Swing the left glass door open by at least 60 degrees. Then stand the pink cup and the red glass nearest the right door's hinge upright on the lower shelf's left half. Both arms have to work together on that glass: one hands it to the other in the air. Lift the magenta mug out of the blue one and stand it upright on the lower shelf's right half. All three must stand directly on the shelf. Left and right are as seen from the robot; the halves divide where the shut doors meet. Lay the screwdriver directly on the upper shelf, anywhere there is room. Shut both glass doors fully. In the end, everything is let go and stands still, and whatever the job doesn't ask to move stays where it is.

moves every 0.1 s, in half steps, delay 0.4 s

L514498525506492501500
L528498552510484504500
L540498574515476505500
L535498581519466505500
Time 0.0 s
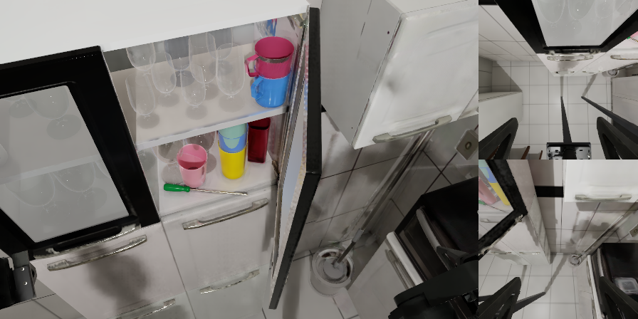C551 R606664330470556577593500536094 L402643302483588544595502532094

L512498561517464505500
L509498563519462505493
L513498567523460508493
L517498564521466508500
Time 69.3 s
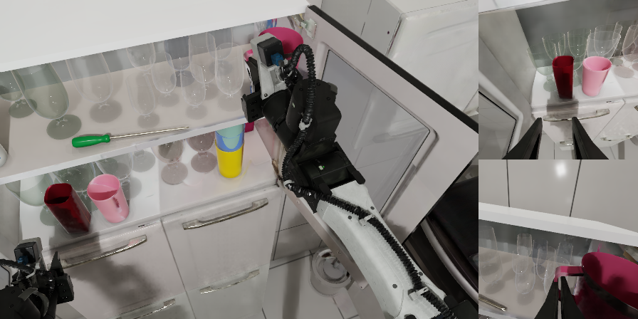C551 R503598386454490588588483544004 L398674326469531590595513528036

R477564478508506501500 L517536448471504491495
R486540485508506501500 L513530462477502492500
R491536484510506504500 L513528460477502492494
R489536482511506504500 L515526458475502492492
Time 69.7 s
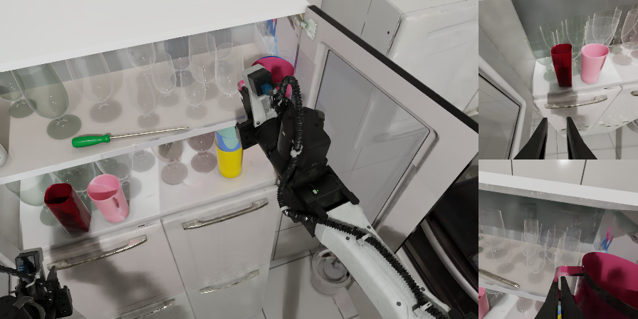C551 R499612380453497588587484546004 L400676319470541586595516525021

R479560478510504504500 L515520450475502494494
R487542483508504501500 L512514464481504495500
R491538484510506504500 L513512462481504495500
R486544485510506504500 L515508460479504494500
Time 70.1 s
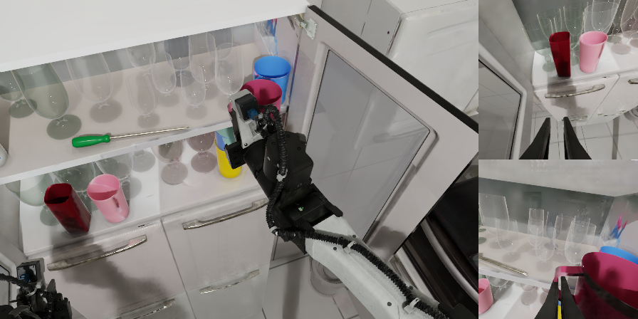C551 R495621377454498589588484546004 L401677314471546584596516524016

R477572480506504501500 L518502452479502494500
R484560489 L514498464483502495500
R485560491504506499500 L515502460483502495495
R485560491504506501500 L516506454479502494495
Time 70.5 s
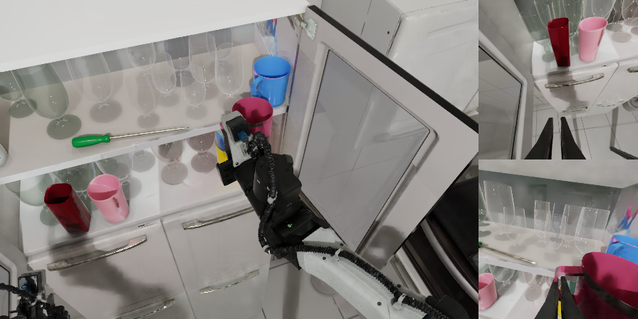C551 R491630374453497588588485546004 L403680307472553580596518522010

R476578486 L520504447479502494500
R485566491 L517500460483504495500
R485564495 L518504456481504493500
R482558499506504501500 L520506453479504492500
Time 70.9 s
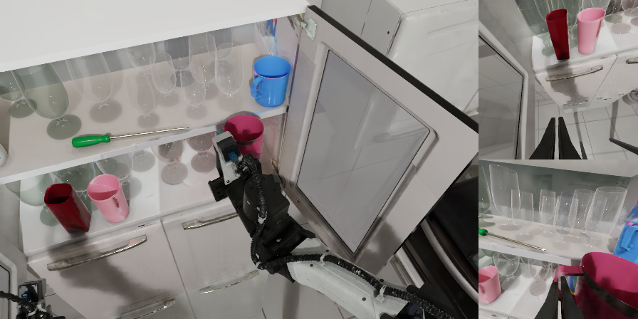C551 R487640371453497588588485546004 L404679302472557577596520521002

R470574499 L522502443477502494500
R482560499 L522500457483504493500
R481554505504502499500 L523504451479502492500
R478546512506502501500 L522506443477502492500
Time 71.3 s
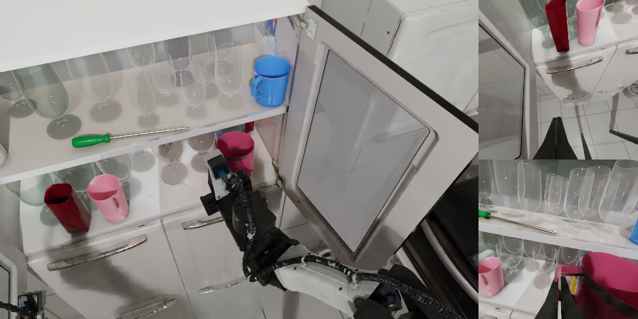C551 R482650370453499588588485546004 L405679295471561574596521520000

R467556516 L523504439475502494500
R459562523504498499500 L524504433473502493500
R456546529510498504500 L527506430471502493500
R458530529513498506500 L525508429471502491500
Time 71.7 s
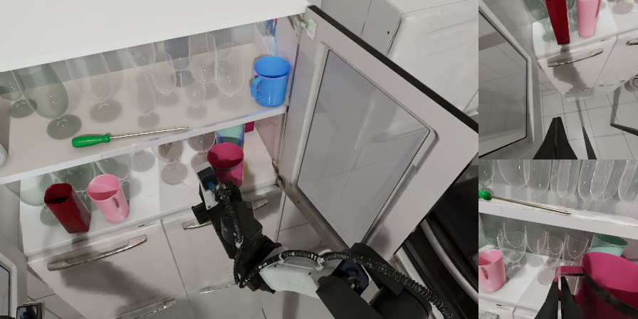C551 R477661370453500588587485546004 L407678289470565570595524519000

R456534529513496506500 L524508431471502491500
R455540527513496504500 L524510431471504489500
R459534523511496504500 L526508444473506489500
R460540519512494502500 L524508443473506489500
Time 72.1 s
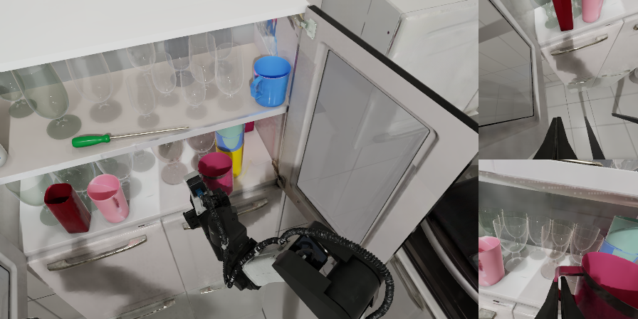C551 R470674374453503588587483547004 L406677280467570563594528519000

R460542519512494502500 L524508443472508487500
R460546521512494502500 L517510436470504485500
R462550520510494500500 L517510438470504485500
R470542519510494500500 L520512443474508483500
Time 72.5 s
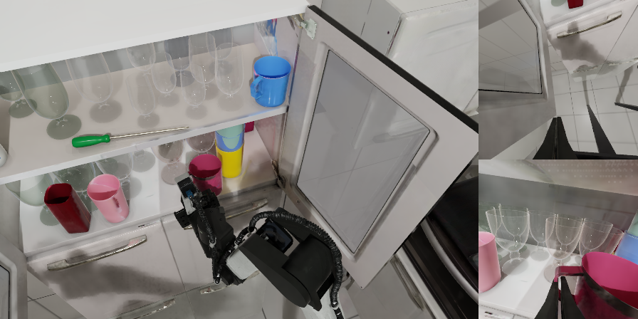C551 R464682380452501588587484547004 L405677270462576553593531521000

R475534524510494500500 L524510445476508486500
R481532525509494497500 L523508447480506484500
R487534526507494497500 L526506454482506485500
R495538519507496495500 L526506456486504485500
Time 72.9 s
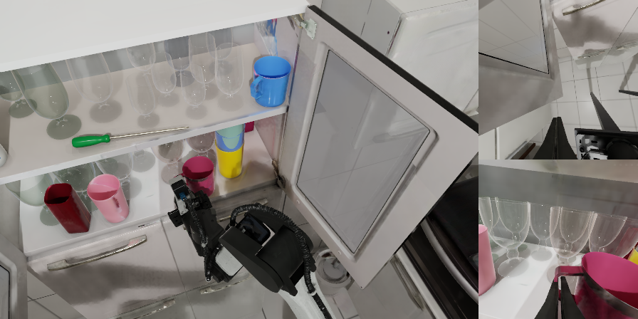C551 R459690384452499588587485547004 L403678261460582541591534521000

R501544516505498495500 L528506458488504486500
R502546511505498495500 L525506460495502483500
R503542507505496495500 L523504463499504482500
R505530505505496495500 L516504468512500480500
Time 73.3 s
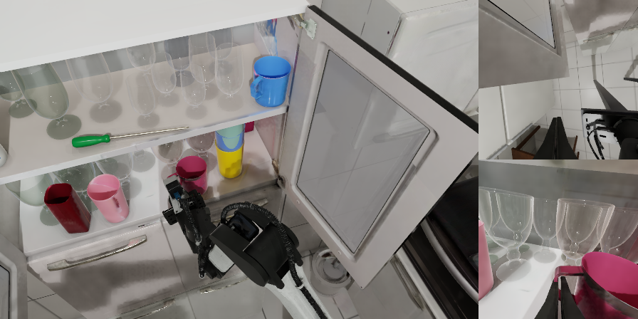C551 R454694388450496587586486549004 L401679250458586527590538521000

R508518503505498495500 L507502469520498479500
R508514501505498495500 L492496486534500480500
R506514501505498495500 L479490502544502479500
R506516501505498495516 L468482521552502483500
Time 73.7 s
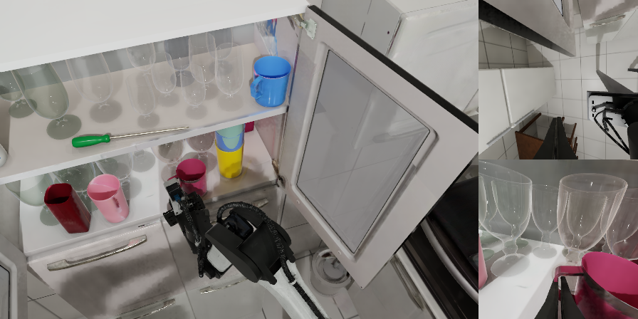C551 R453700390450496586586485549004 L400681239457589516589539524000

R506516501505498495516 L462476532555500485500
R506516501503498494510 L458468545557498488500
R504512501 L456464555559498486500
R508506491498500498500 L457458570562498484500
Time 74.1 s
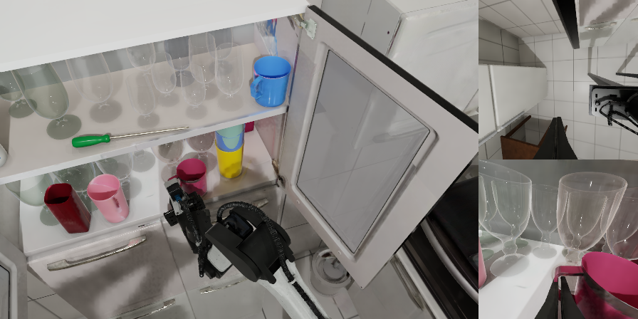C551 R453700390450495586586485549006 L396683231465591524591527531000

R509504483494500497500 L460458578564498481500
R512506476492500497500 L466454589565498479500
R515504470491500494500 L469448594565496475500
R518484465487500496500 L476444593563496475500
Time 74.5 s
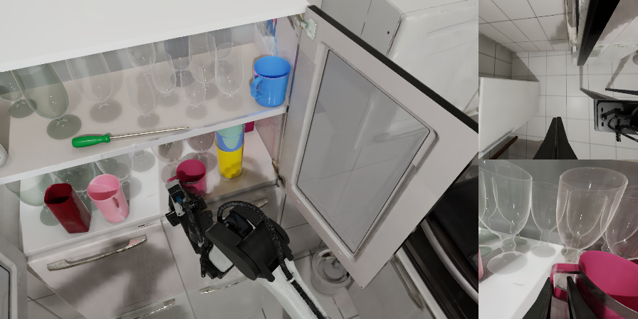C551 R454701390449494586585483549018 L388681233469585543593517533000

R521476463483502495500 L483444586560496472500
R514464464482502497500 L491448576553496473500
R508462467484500501500 L501452565546496471500
R509478469482502501500 L506454556541494473500
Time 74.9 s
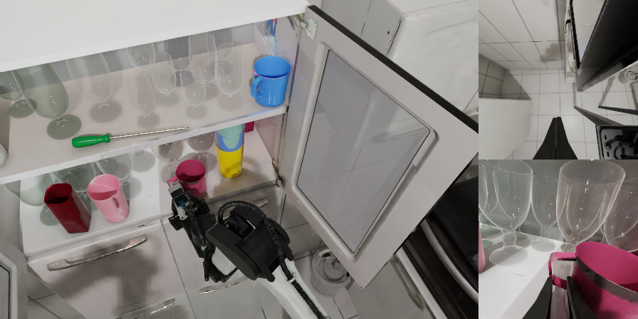C551 R456704388449497586585481550018 L380678244473574562594507532000

R513492474480502499500 L510458548537496472500
R510496475482504499500 L511462543533496473500
R510492477484504499500 L511466541529496473500
R510490477486504502500 L514468537529498473500
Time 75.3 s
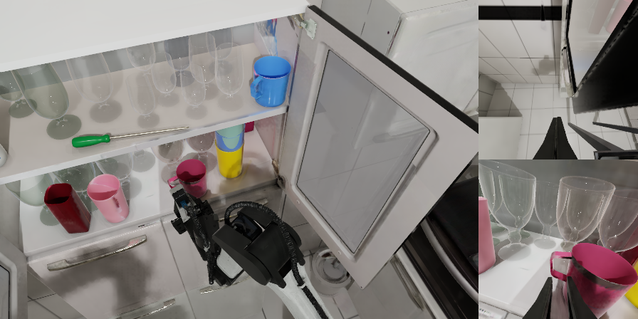C551 R459700384448502585583481552018 L377674253476563574595500531000

R512488480486504502500 L512468535527498474500
R511486482486506502500 L513468533527498474500
R511486484487506502500 L513472531525498474500
R509488485489506502500 L512474524523498476500
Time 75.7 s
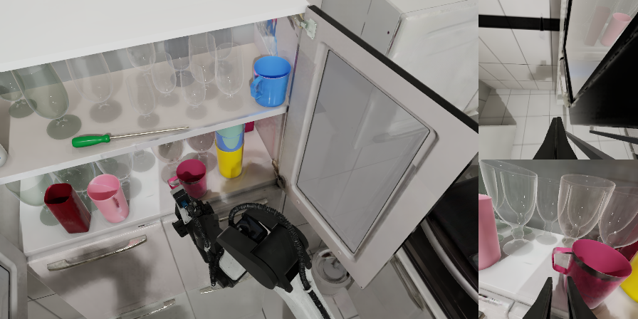C551 R459700381447508585583482553018 L376671257477558579595495531000

R509492485491504503500 L513478520519496475500
R508494487491504503500 L513480519518498477500
R508492487491504503500 L513480517516498476500
R506490489493504503500 L511480516516498478500
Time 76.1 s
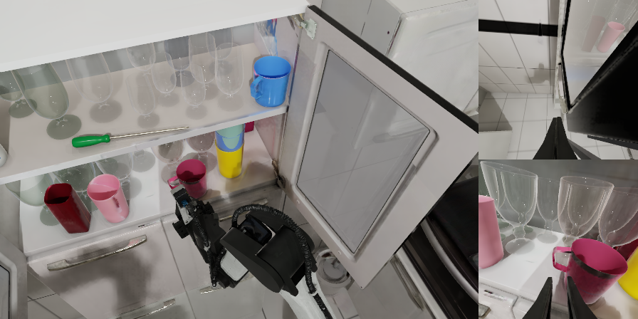C551 R460699380447510584583483554018 L376670259479555581595493530000

R506490489493506503500 L514482515514498478500
R506488491495504503500 L518488513512498480500
R505494495495504503500 L519492509509500481500
R506502499 L515496507506500487500
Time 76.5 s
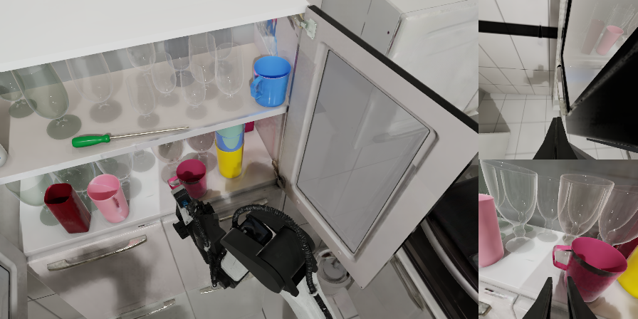C551 R460699380447512584583484554018 L376669260479553582595491530000

R504506501 L511498504504500490500
R502504500 L508500501
L506500501
hold
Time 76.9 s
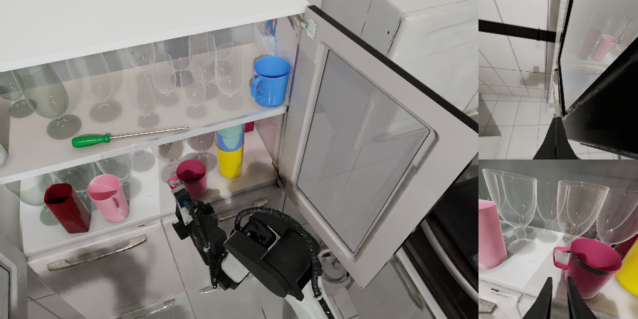C551 R461697378449512585584486553018 L377667262481550585594484530000

hold
hold
hold
R525488494497498495500 L516492513502500500500
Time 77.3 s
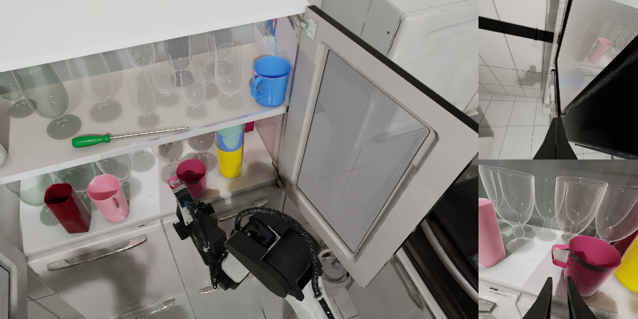C551 R461698378449513585584487552018 L378667262483549585593480530000

R553478489492498490500 L532484528508500499500
R557472488490498490500 L537480533509500497500
R562466493489498492500 L544482536511500498500
R565482487486494489500 L546484537512498500500
R558500484484492487500 L543490532512498500500
R560500482482492487494 L548490539511500506500
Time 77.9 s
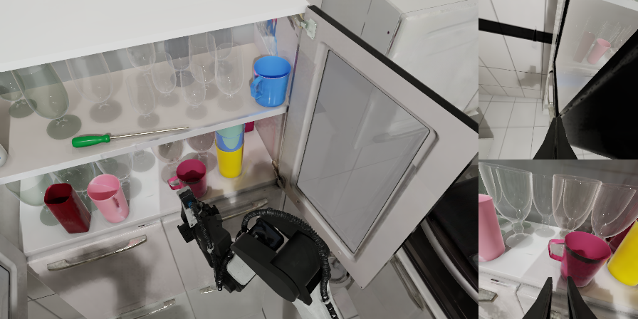C551 R465698376450517585584486552018 L379666263483549586593480530000

R561498478482492485494 L549492545510502512500
R555502477484492485500 L542496540508504514500
R557502475484492485500 L536494539510506514500
R562508472482492485500 L526494539510508514500
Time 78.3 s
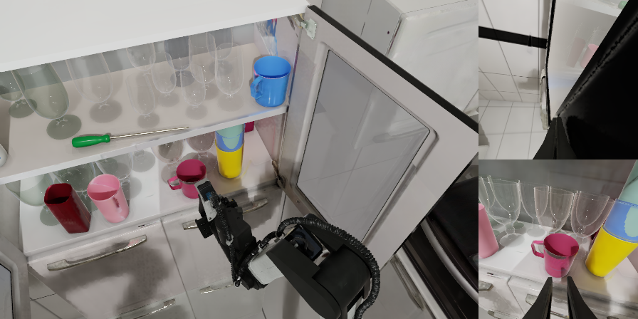C551 R477689375452522585585486551017 L387662270483544588594480528000

R557512474482492485500 L518498536508506512500
R560508470484492485500 L518494536508508514500
R561508466483490483500 L518492538510510512500
R552516469485490483500 L511494532508508510500
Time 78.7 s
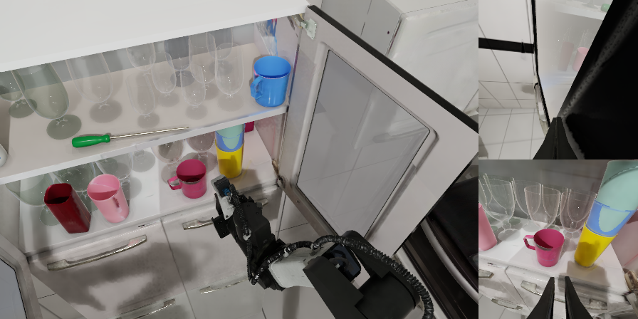C551 R488685372453528584584487552013 L397660277485540590596484523000

R555512465485490483495 L512490537510510510500
R558518461483490483495 L513486539512510512500
R551520464484490485500 L508488534510508514500
R551516462484490485500 L512484539512508514500
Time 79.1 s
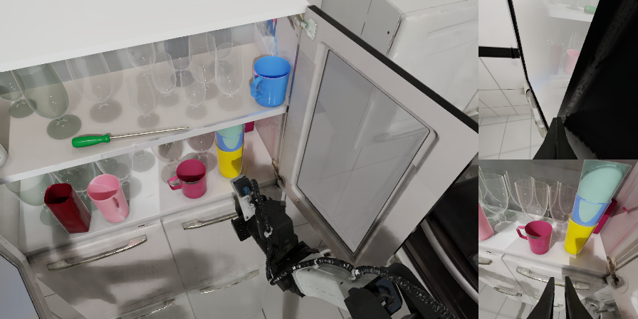C551 R499682368455534583585487552013 L404660283491537592598486515000

R554520457482490485500 L511480543512508514500
R543522461484490487500 L500486536510504514500
R546518455484490487495 L501482541514502513500
R549520452482490487495 L504480549516500515500
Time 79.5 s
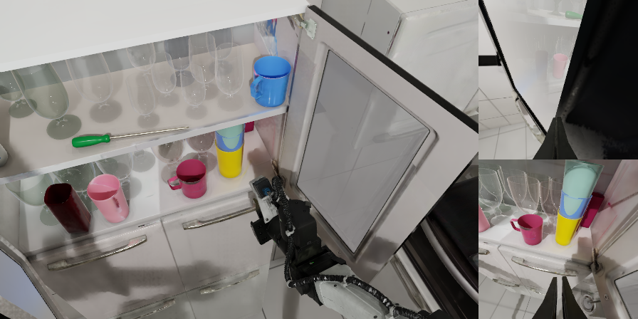C551 R510679364457538582585485551007 L411658289500532595599487504000

R542520459484490489500 L499482542514498515500
R541518452484490489500 L498474546520496514500
R542522446482490489500 L497470552524494512500
R534516457485490491500 L494474544522494514500
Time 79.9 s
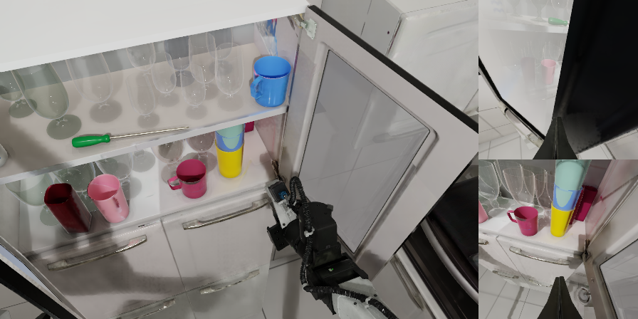C551 R519678359459543581585484551000 L417657295511528595599487493000

R535510451487490492500 L493464550526492513500
R536510445485490491500 L494460556530490511500
R528502456489492492500 L492468547527490511500
R527494450489492492500 L491466551529488507500
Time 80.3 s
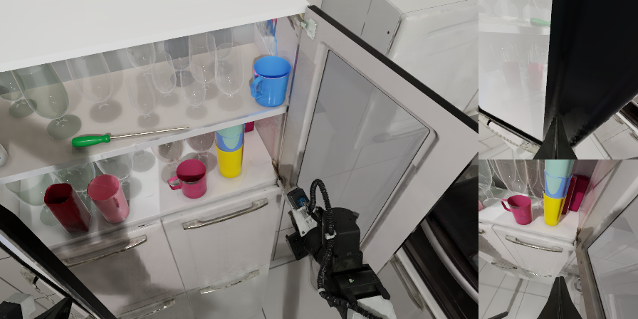C551 R529678353463548580585484549000 L425658302521524595597485482000

R530490444489492492500 L490460557533486506500
R543484439491496492500 L500458569536486504500
R540480432493496493500 L501454573538484505500
R528486434491494494500 L496448579540480503500
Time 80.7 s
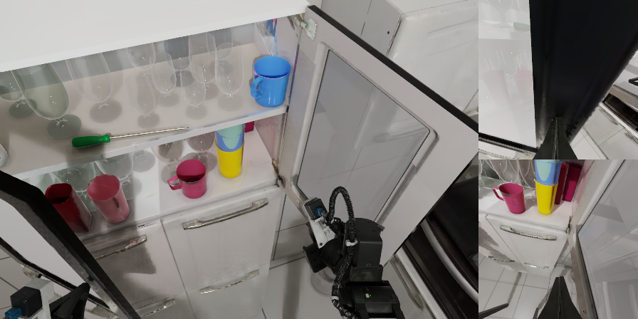C551 R537679346467553578586483548000 L430657308527518595596485476000

R522488435489492494500 L492442582544478502500
R514490442490490496500 L487446587540474501500
R509486447492490497500 L486448589538472501500
R495486460496488497500 L480444570536472500500
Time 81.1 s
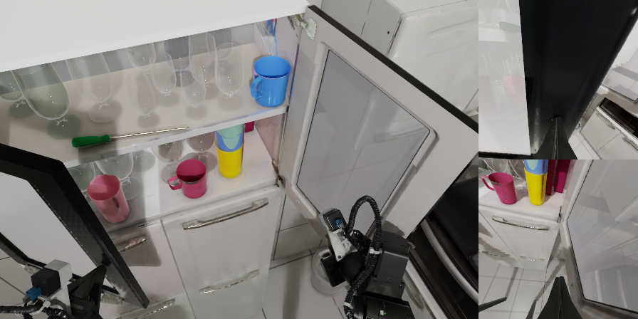C551 R547677338476556579589480541000 L436658317532514594594483471000

R489484468498486498500 L475430571536472502500
R493484472500488498500 L472422580536472502500
R501480474502494498500 L477426587532474502500
R500480476502494500500 L474436591530472501500
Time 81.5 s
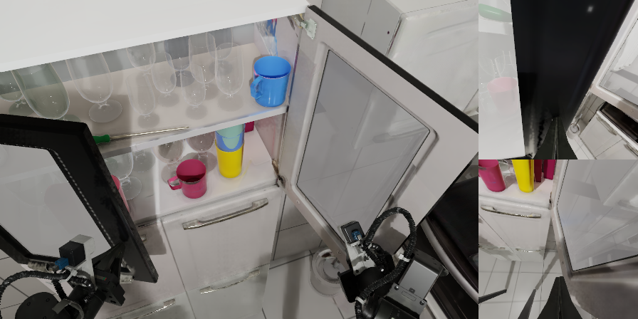C551 R555677330484561578591479535000 L440664330531514594594480472000

R498482477502492502500 L470442592526470501500
R498482479502492502500 L468444590526470503500
R500482480502494502500 L464446591524470502500
R502480478504496503500 L461448593524470502500
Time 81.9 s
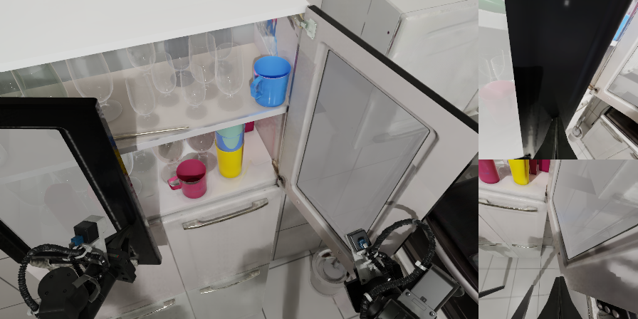C551 R559676325489563577591476532000 L441666341527514595595480476000

R508478479506498503500 L458448588524472502500
R511480482508498503500 L458448580524472502500
R517482485511494506500 L458444566526476503500
R524484488515494507500 L459444560526478503500
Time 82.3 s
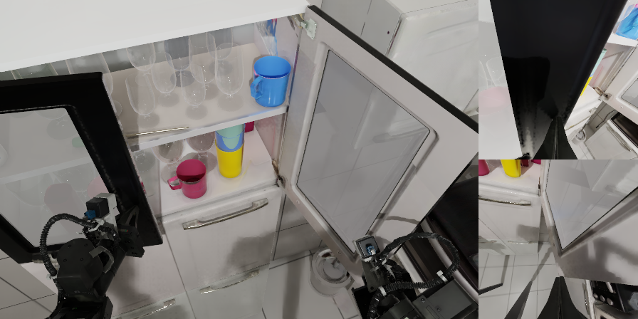C551 R563676321496565576593474528000 L441669354522517596596480482000

R536482494520492512500 L464444542526482501500
R541478499524492512500 L467446527524482500500
R547470510525488519500 L469446517524482502500
R549466519526488523500 L469446515524484502500
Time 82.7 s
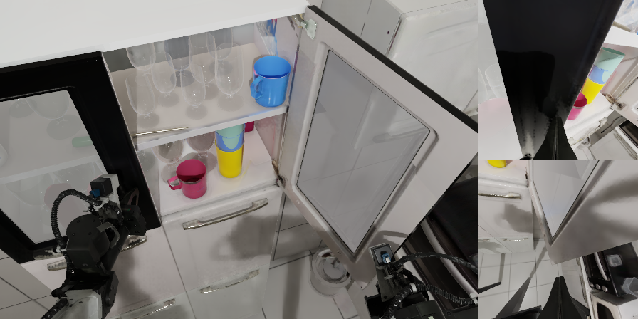C551 R570677316502567574594474521000 L439669365517518597597481487000

R547460535527484529500 L469446515524484502500
R543458546527484533500 L469444515524484502500
R532454560524482537500 L470444485524484502500
R527450568522484538500 L469444454524486502500
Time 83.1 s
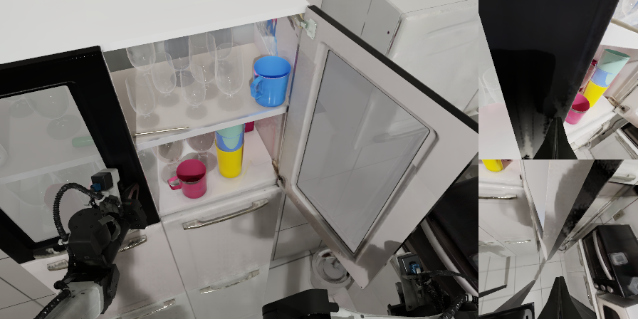C551 R578678313496564577596482521000 L438669367516517597597481487000

R517456556518492534500 L471446448524486502500
R508456556516496537500 L474448428522490502500
R500458557513496541500 L480452429520492501500
R499458561513494543500 L483464426516494501500
